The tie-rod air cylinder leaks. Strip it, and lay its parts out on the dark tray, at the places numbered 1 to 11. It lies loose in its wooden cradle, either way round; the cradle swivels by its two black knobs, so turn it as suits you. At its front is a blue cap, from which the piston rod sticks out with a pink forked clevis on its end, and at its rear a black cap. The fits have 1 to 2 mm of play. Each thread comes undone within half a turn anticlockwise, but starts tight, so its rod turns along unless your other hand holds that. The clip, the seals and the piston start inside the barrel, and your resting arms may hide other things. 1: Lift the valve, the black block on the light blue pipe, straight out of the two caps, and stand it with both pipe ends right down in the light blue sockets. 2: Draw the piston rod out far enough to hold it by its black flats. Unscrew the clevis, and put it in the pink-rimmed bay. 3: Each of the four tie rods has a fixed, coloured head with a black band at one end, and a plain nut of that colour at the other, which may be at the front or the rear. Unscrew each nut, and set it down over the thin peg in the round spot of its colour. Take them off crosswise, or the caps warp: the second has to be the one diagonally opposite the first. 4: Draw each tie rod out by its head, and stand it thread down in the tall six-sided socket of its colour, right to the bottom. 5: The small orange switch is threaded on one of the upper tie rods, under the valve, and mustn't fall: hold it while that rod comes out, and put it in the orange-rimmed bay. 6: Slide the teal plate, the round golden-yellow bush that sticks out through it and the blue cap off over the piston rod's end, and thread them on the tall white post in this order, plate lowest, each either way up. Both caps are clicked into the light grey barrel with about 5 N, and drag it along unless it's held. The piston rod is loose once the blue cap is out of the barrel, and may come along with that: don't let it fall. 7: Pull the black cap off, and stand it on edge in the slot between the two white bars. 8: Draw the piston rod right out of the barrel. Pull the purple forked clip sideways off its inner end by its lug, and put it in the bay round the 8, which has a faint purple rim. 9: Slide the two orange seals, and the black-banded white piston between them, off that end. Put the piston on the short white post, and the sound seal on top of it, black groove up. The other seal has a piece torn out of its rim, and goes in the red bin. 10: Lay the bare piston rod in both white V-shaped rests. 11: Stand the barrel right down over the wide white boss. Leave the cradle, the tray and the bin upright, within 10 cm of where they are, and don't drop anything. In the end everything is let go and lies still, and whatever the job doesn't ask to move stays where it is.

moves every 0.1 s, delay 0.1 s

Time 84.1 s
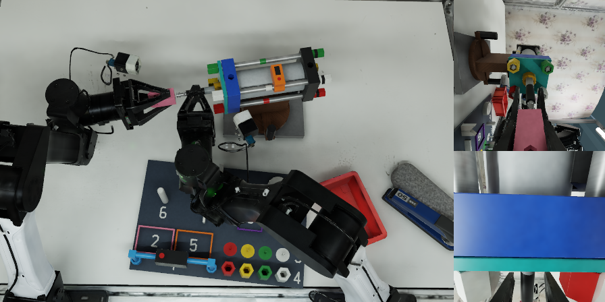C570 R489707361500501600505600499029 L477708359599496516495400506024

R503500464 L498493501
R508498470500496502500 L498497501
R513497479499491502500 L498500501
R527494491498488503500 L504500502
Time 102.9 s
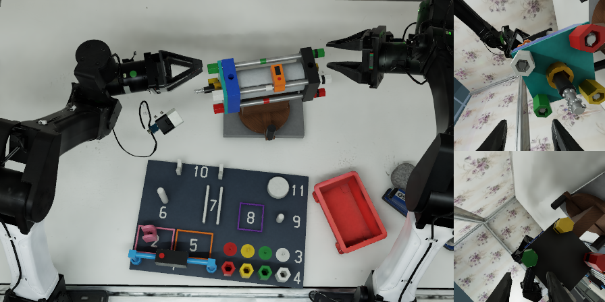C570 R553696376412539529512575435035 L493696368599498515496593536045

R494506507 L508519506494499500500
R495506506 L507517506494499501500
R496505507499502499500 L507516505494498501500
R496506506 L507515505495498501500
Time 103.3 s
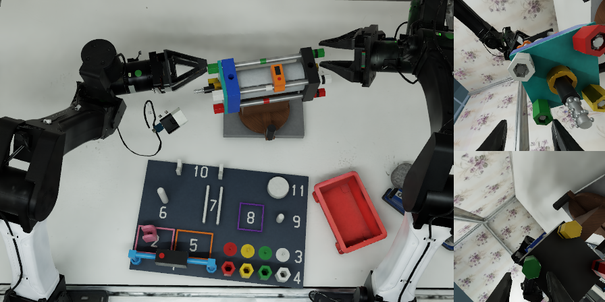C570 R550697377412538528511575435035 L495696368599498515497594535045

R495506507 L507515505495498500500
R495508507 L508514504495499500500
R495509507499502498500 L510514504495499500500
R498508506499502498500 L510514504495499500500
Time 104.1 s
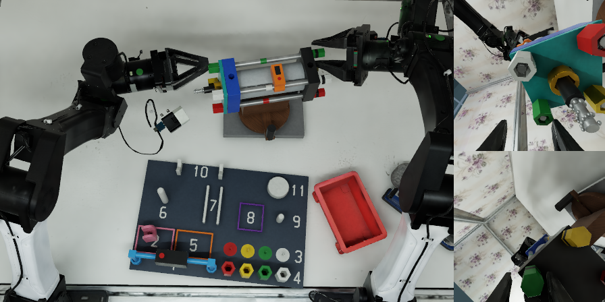C570 R547698378412537528510574434035 L495696369599498516496594533045

R502506505499502498500 L509514503496499500500
R501506504 L508514503497499500500
R501505502499501498465 L507513502497499500460
R501505502499501499465 L507513502497499501460
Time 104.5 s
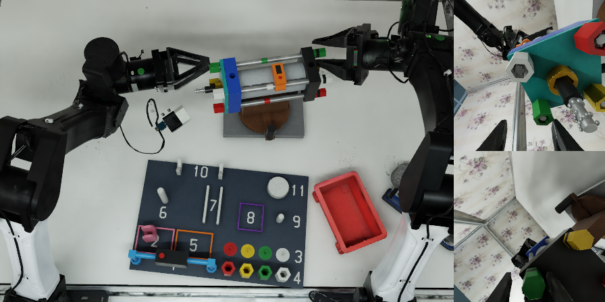C570 R547699379413539529511574434027 L496697370599499516496595532035

R500503501500500500482 L506508500498500500476
R498502501500499500482 L505501497
R498501501500499500482 L505502497
R498501501 L505502497
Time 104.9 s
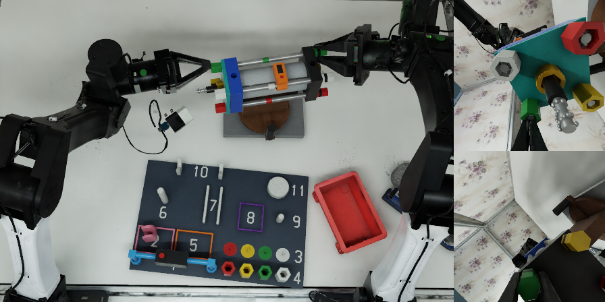C570 R548700379413540530511573433019 L496699371598499518495595530000

R498501501 L505502497
R498501501 L505502497
R498501501 L505502497
L505502497
L505502496
L505502496
L505501496
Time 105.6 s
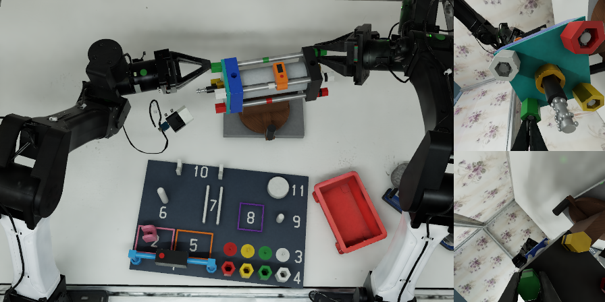C570 R548700379413540529511573433019 L496699371598499518495595530000

L505501496
R499500500501500500522 L499502495
R499500500501500500522 L493502494
R508497498501500500519 L488502493500502500540
R515495493 L483502493500502500540
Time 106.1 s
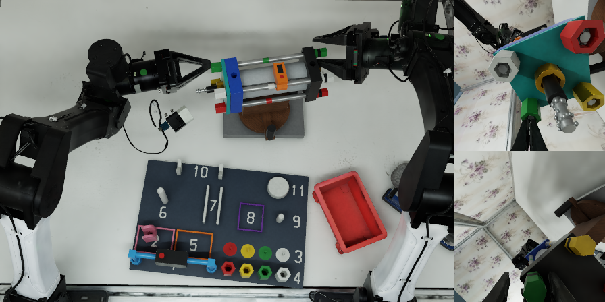C570 R548699380413540530511575434039 L496699371598499519495595530007

R520493492 L481502492500502500538
R521493492498502501500 L483500492501502500513
R522493492498502502500 L480499493501501500507
R523495493497503502500 L479497493
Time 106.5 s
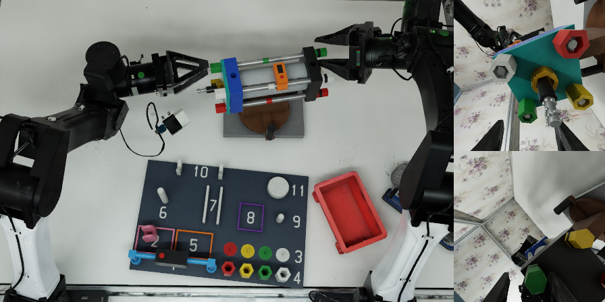C570 R549698379413540529513575435039 L495701370598500517495596529051

R522493493498502502500 L479496493
R521492494498502501500 L480493493
R520493494498502501500 L481491493503502500500
R519494494498502502500 L481491492503502500500
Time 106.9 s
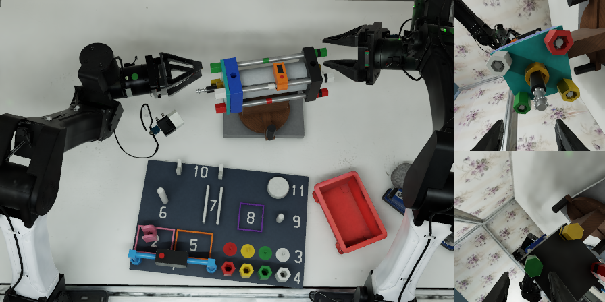C570 R552697378413540529513575435039 L492702370598500518495596528052

R519495494497502502500 L482490491503501500500
R517496495497503502500 L484491491
R514497495498503502500 L487491492503501500500
R512497495498503502500 L489491494503501500500
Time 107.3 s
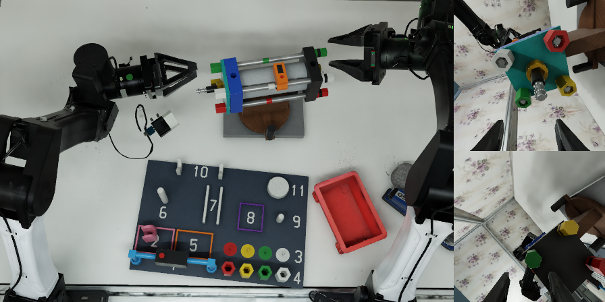C570 R554696377413540528513575435039 L489702369598500517495596528052

R511497495498502502500 L489492494503501500500
R511497495498502502500 L489492494503501500500
R511497496498503502500 L489492494
R510498497498503501500 L491493495
R507498497 L494495497
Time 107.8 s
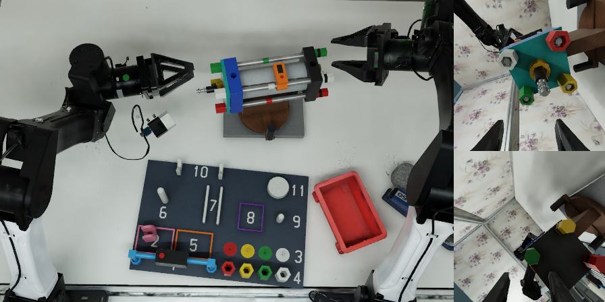C570 R556696377413539529512575434039 L488701369599500517495596529052

R502497497 L498499498
R499496497
R498496498
R498495498
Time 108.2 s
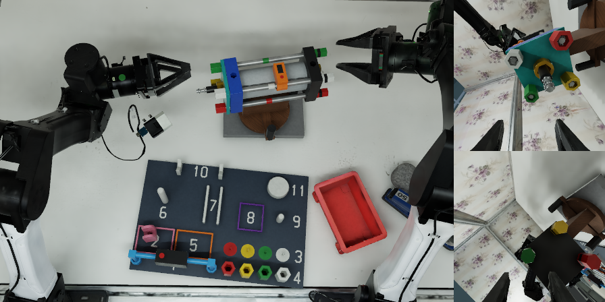C570 R558697376413539530510574433039 L487700368599500516495595531052

R499494499
R499495499
R499498500
hold
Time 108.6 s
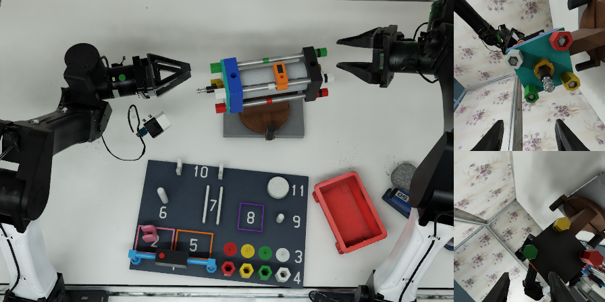C570 R558695376413539531510574434039 L487700368599500516495595531052

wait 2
L506501502
L512502503
R494504502 L517502504500500499500
R489506504500499500500 L519503506
R487507505 L519505507
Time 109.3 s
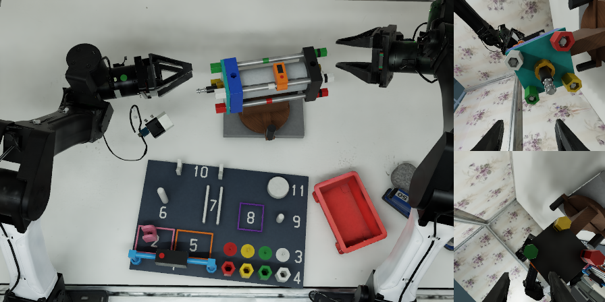C570 R557696376413539530510574433039 L488699368599499516495595532052

R487506507 L516510509
R489506508 L515512509
R491506508 L516510509
R492506508 L516507508
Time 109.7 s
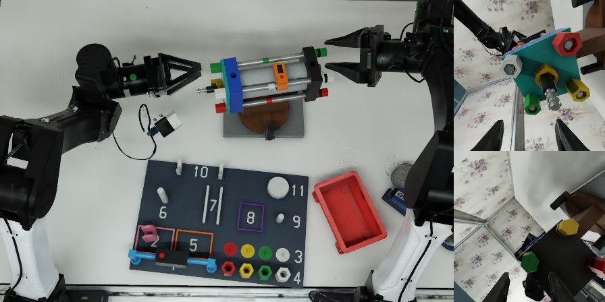C570 R552697377412539528511573432039 L492700368599499516496594533052

R493505507503501499500 L515505507
R495504507503501499500 L513506507
R495503507503501498500 L512506507497499500500
R495503506503501498500 L513507507497499500500
